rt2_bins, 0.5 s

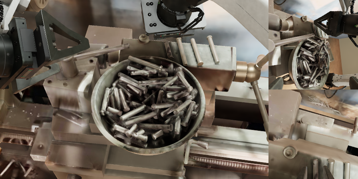R 377 -93 228, 36 5 -93, 13 -99 0, 23. L 250 72 311, 41 -76 -51, -17 -61 77, 93. Camera -65 -38 683, 56 1 -83, 0 -100 -2

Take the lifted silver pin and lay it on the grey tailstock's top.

0 100 113 155 131 106 129 0 128 128 128 128 128 128 0
